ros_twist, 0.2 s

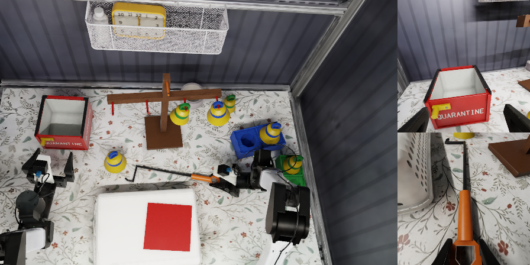R 371 -219 15, 19 83 -52, 98 -22 2, 32. L 415 289 159, 99 -13 0, -13 -99 -7, 92. Camera 2 -2 1205, 42 -13 -90, -6 -99 12

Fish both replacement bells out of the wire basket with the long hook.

right_twist: {linear: {x: -0.001, y: 0.002, z: 0.001}, angular: {x: 0.00, y: 0.00, z: 0.00}}
right_gripper: {position: 0.000}
left_twist: {linear: {x: 0.000, y: 0.000, z: 0.000}, angular: {x: 0.00, y: 0.00, z: 0.00}}
left_gripper: {position: 0.092}
